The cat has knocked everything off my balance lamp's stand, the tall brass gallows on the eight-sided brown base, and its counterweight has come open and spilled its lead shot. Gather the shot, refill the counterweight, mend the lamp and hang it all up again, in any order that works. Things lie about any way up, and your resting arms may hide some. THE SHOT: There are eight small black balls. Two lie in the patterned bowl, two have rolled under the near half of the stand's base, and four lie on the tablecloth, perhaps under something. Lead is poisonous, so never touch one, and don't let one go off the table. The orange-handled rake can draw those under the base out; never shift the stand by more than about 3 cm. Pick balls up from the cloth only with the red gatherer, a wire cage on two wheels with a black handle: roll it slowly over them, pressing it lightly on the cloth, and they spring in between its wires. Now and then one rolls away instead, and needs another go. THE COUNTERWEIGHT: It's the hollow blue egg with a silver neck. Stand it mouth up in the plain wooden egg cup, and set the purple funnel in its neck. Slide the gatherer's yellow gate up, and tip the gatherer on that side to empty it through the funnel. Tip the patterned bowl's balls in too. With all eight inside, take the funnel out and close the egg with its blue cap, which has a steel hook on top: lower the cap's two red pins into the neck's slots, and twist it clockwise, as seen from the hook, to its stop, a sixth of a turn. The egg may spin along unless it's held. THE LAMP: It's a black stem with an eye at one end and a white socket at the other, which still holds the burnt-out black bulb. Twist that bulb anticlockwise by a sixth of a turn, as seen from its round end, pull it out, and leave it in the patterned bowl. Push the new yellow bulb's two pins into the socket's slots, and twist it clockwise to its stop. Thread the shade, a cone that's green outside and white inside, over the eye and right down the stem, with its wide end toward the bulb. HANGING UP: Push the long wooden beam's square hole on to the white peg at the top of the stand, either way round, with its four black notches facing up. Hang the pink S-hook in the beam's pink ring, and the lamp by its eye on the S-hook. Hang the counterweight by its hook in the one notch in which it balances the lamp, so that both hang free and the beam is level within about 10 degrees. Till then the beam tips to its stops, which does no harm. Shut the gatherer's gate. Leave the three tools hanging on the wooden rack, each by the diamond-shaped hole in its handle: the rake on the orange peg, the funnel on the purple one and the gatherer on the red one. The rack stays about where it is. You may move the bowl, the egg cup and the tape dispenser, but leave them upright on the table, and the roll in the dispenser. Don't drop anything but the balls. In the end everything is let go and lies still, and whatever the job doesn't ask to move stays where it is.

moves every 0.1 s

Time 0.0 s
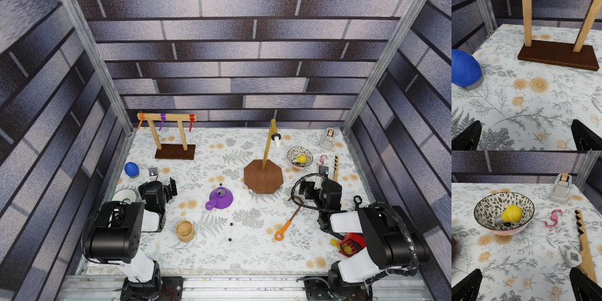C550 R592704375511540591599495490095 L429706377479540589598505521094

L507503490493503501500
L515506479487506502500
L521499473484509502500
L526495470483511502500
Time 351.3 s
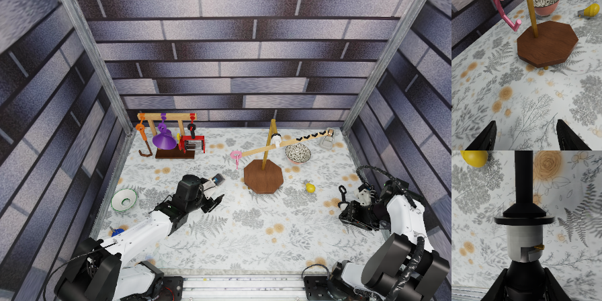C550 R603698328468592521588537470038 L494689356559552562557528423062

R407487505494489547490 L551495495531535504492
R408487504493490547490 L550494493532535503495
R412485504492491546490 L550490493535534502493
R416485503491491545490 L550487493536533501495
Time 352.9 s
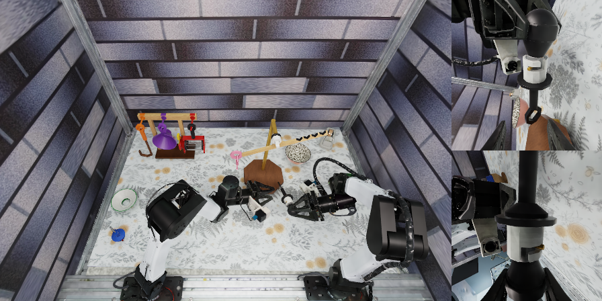C550 R558693334410544497544588480038 L546694353598513517493595469043

R498496499498500503490 L503503498
R499498499 L502505498
L502505498
L502505499
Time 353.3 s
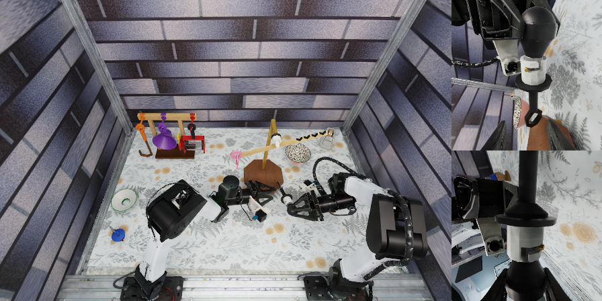C550 R557692334409542497542588479038 L546694353598513517493595470043

L502505498
L501503498
hold
hold
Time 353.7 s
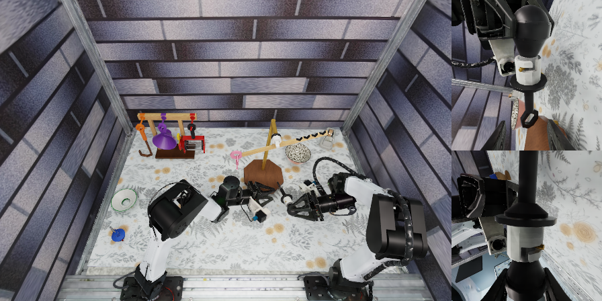C550 R557692334409542497542588479038 L546695353598513516492595469043

hold
hold
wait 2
L509502501497501500500
L517504501495503499500
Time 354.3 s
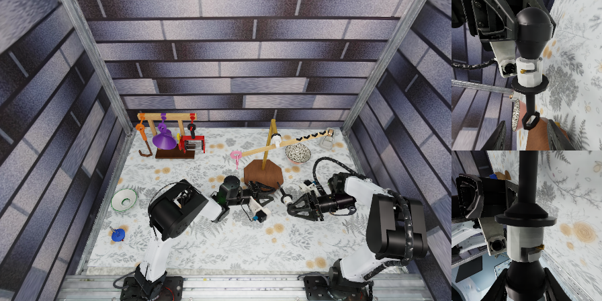C550 R557692334409542497542588479038 L547695353598512515493595470043

L525506502493504499500
L527510502491504500500
L523510503492502501500
L518509503493500501500
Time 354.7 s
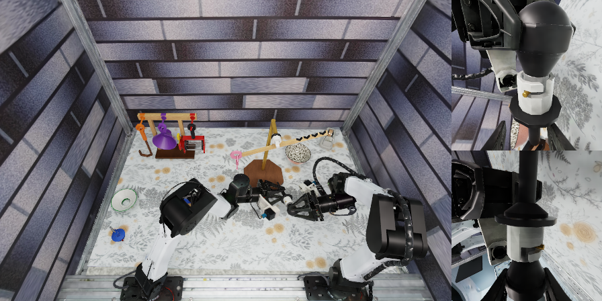C550 R557692334409542497542588479038 L556695354599510510494595469043

L509508502494499502500
L503508502495498502500
L500507503495497502495
L499507504495497502495
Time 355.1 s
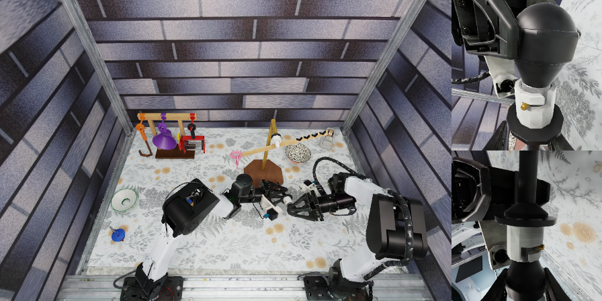C550 R557692334409542497542588479038 L558695353599510509493594468040

L499507504496497502492
L500507504496497502494
L500506504496498502492
L500504503497498502495
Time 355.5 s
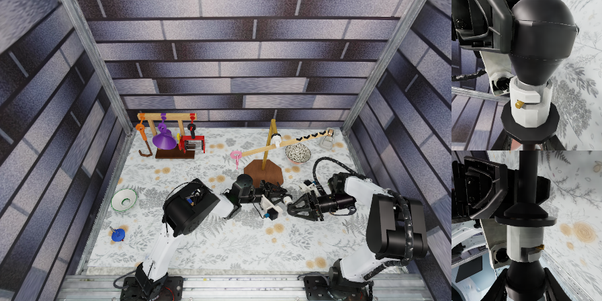C550 R557692334409542497542588479038 L558697354599512510492593465030

L501502502499499501493
L501500501500499500495
L500499500501500500473
L500499499501500500475
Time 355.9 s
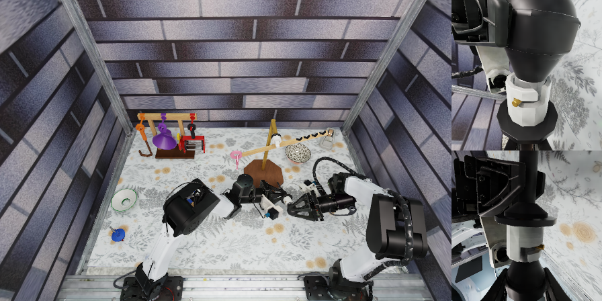C550 R557692334409542497542588479038 L558698354599513511492593463013

L499499500502500500487
L499498500502500499487
L499498500502500499487
L499498500
L499498500
L499498500
L499498500
L499498500
L499498500
L500498500
L500498500
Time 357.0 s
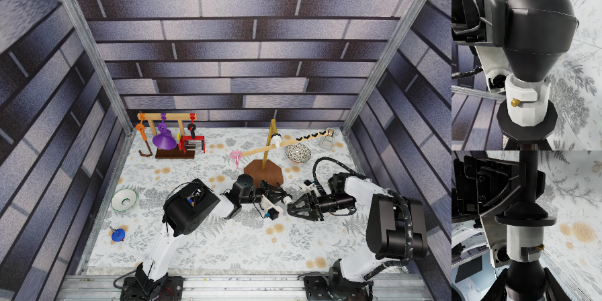C550 R557692334410542497542588479038 L558698354599513511492593464013

L499498500
hold
hold
hold
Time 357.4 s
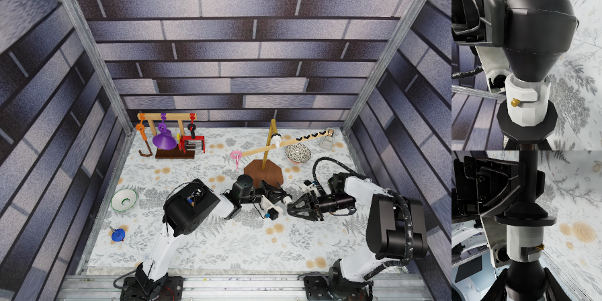C550 R557692333410542497542588479038 L558698354599513511492593465013

hold
R502502498499497491490
R505503496497495482490
R507503497497493475490
R508501498498492471490 L501497501
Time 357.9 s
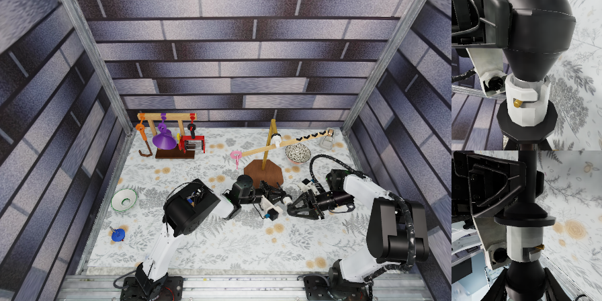C550 R557693333416554492555582482038 L558698354599513511492593465013

R508501497497492470490 L501497500
R509501497497493470490 L501498500
R510500497497494470490
R510500498498495471490
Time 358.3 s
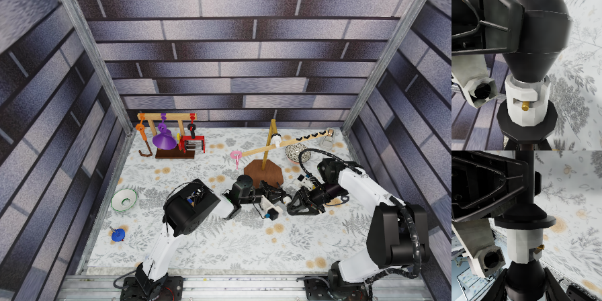C550 R558693334435574484576564489038 L558698354599512512492593465013

R510501498498495470490
R511501498498495470490
R511501499499495470490
R511500499500495470490
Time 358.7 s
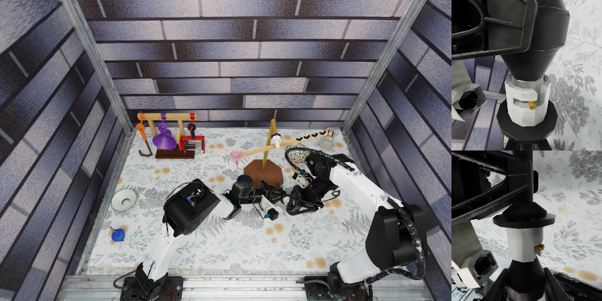C550 R558692333458589481591542497038 L558698354599512512492593465013

R511500501501495471490
R511499501502495471490
R507499502502494476490
R503498502503494481490
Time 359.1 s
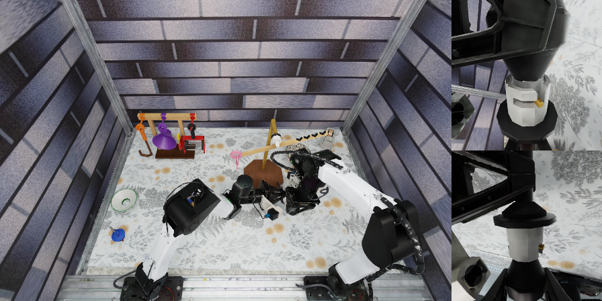C550 R559692333482597481598519506038 L558698354599512512492593465013

R502498502502496487490
R502498502501499492490
R502498502500500496490
R501498502
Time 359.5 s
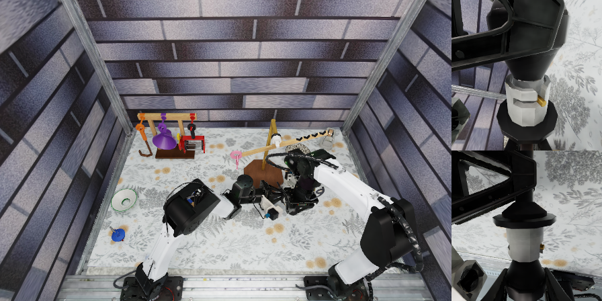C550 R559692333489598482599512509038 L558698354599513511492593465013

R501498502
R501498502
R501498502
hold
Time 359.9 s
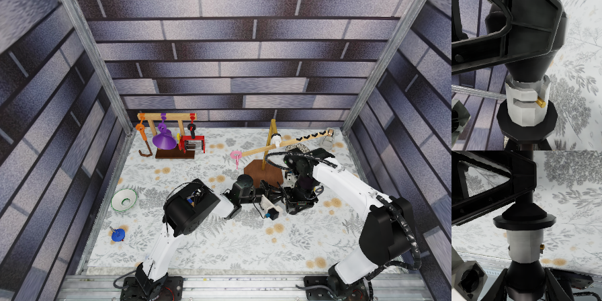C550 R559692334490598481599511509038 L558698354599512511492593465013

hold
hold
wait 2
R500501501503498501490
R500501501505496503490
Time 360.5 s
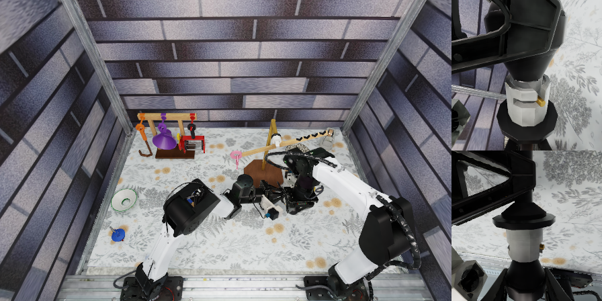C550 R559692334491598481599511509038 L558697354599512511492593465013

R501502499505496504490
R502502497506496504490
R502499492504497503490
R503498488502498502490
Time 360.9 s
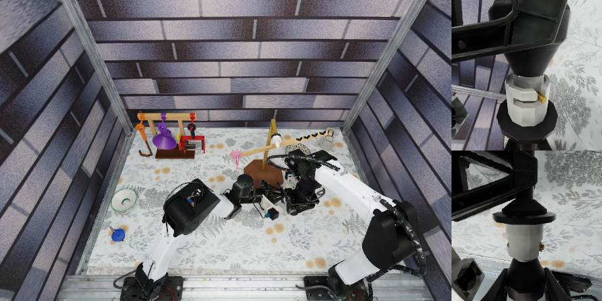C550 R560692333490598484599512512038 L558698354599512511492593465013

R502497487
R502497485
R503495483
R503494480
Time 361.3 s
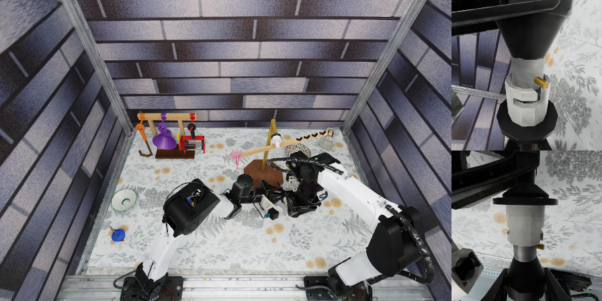C550 R560691330490598485598512513038 L558697354599512511492593465013

R503494479
R503495479
R503498484
R503500488
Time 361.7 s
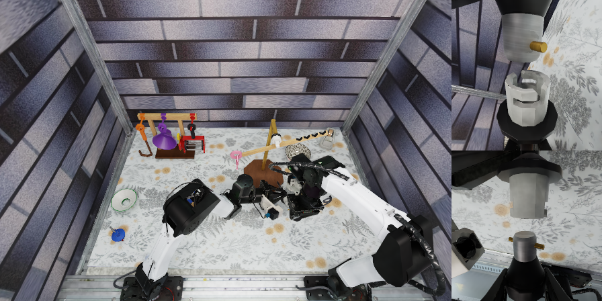C550 R560689327490598486598512514038 L558697354599512511492593465013

R502501492
R502501493
R501501493
R501501493
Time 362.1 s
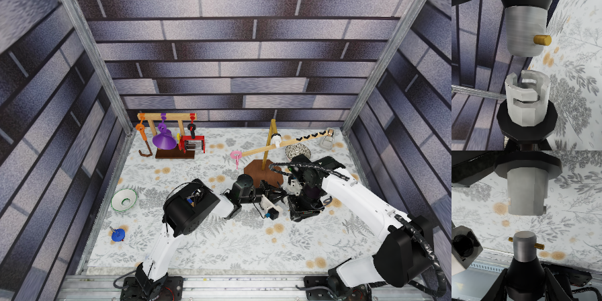C550 R561689326490598485598512514038 L558697354599512511492593465013

R501501494
R500500497
hold
hold
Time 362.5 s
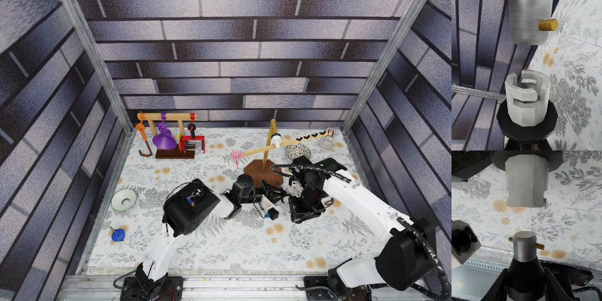C550 R561689325489598485598513513038 L558697354599512511492593465013

hold
hold
hold
R506493491503494498490 L487494499498500499490
R512487482505488496490 L475488499496500499490
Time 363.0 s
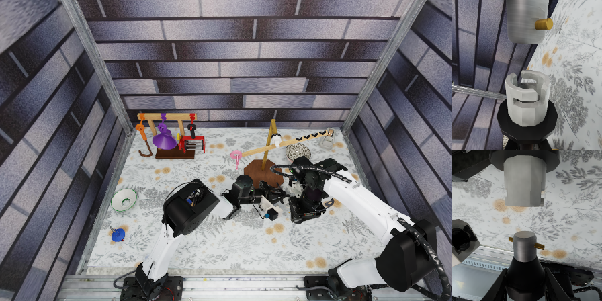C550 R561688323489598486598513515038 L557698353598513511492593463013

R522477473510478496490 L455480498493498499490
R530471468513470495490 L441472502492495498490
R536474475515464494490 L433474500490494499490
R537479484514461493490 L432478497489494500490
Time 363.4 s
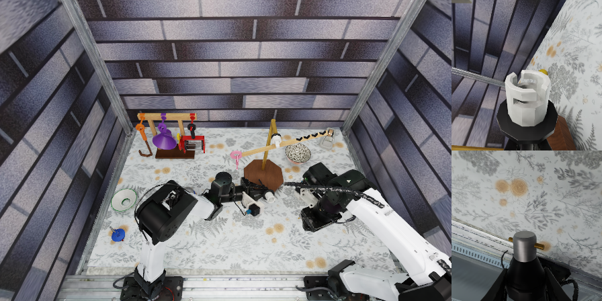C550 R568679315491600499590509542038 L537689354598512518497590457013

R537484501512459492490 L432487494487494501490
R537486514511458491490 L431493492485494502490
R535489533510457490490 L431499490484493503490
R532488547511455491490 L432502488482492504490
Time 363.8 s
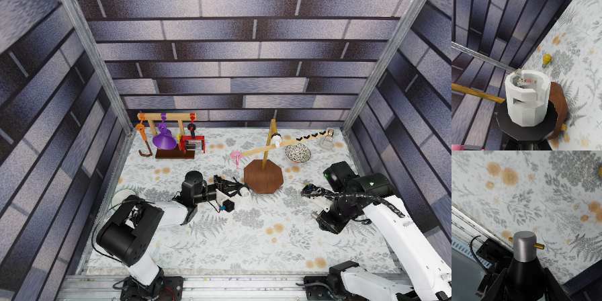C550 R579675317495600506571499570038 L512681354595514529503586449013

R534490560509455491490 L433505486480490503490
R536492569509456491490 L432508485478489503490
R537494575509458492490 L435506489477487503490
R537495576509461494490 L439502492476486502490
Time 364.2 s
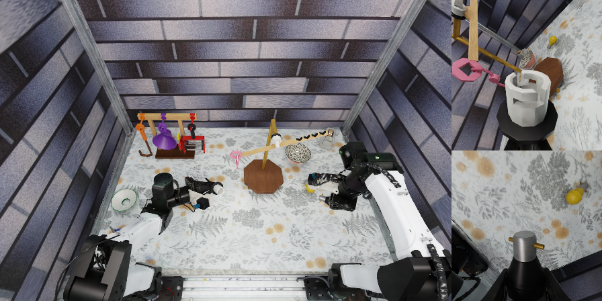C550 R590674336498600509542492590038 L488676353588518544513580442013

R537499577509464494490 L448498494473486500490
R536502577508466495490 L455495495470486498490
R532507578508468496490 L462487505469483498490
R529509579508470496490 L466482513468479499490
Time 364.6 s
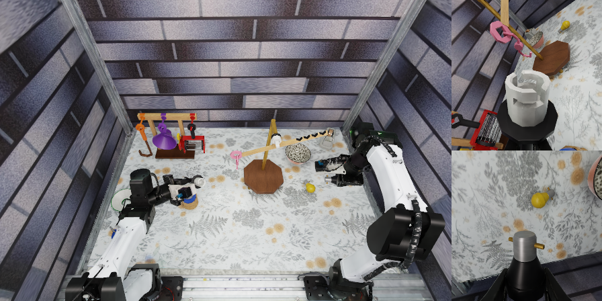C550 R602676358499599513514487598038 L472669355579526556526568431013

R523514580508472497490 L480484526469479500490
R519517580508474497490 L489488536470478501490
R508522579508475498490 L504500547471479501490
R499525578508476498490 L517506552473480501490
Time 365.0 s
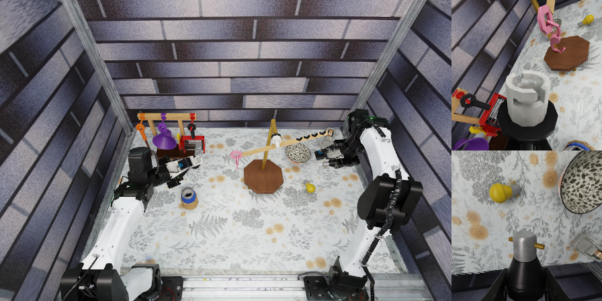C550 R608683382498598518490482598038 L471660367568540562539552424013

R486528574508479499490 L530508553480481500490
R476529572508481499490 L537506554486482499490
R462529565507482500490 L538507545491485499490
R456528560507483501490 L536506541495487499490
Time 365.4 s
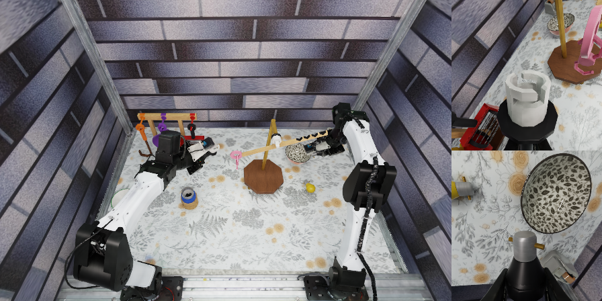C550 R601692403495597524473476593038 L485663380561549562547540421013

R456525549507486501490 L528504530497490499490
R459522542507488501490 L522502523499493499490
R470529530506492501490 L512499516500495500490
R480536525505494501490 L506497513501497500490
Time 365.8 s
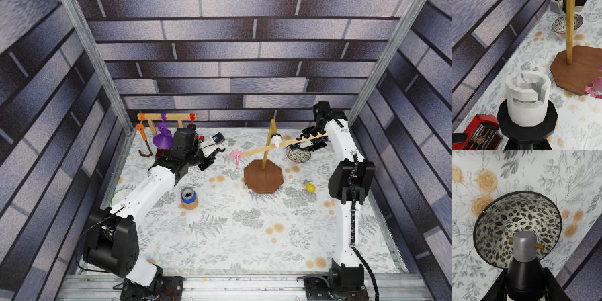C550 R588699413491596528462471588038 L492665384558551564552537423013

R491541515503497501490 L503497510
R496541512502498500490 L503498509
R498535508501499500490 L503499509
R499525508 L503499509
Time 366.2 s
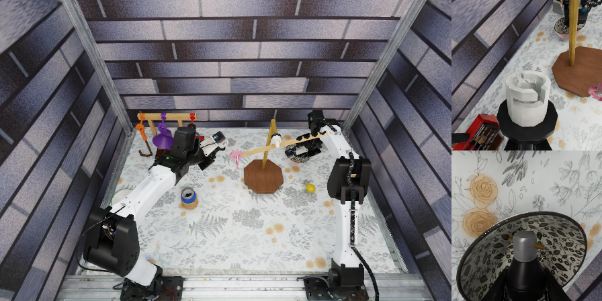C550 R587710413491596525462473588038 L492665386557551565553538424013

R499516508 L503500507
R499510507 L502500504
R499503508502499500522
R499502507502499500522
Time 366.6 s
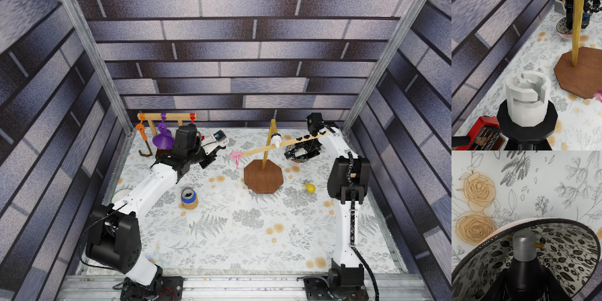C550 R587712413491596526461472588048 L492665387557550565553538424013

R499502507502499500520
R500503506
R500503505
R500503504
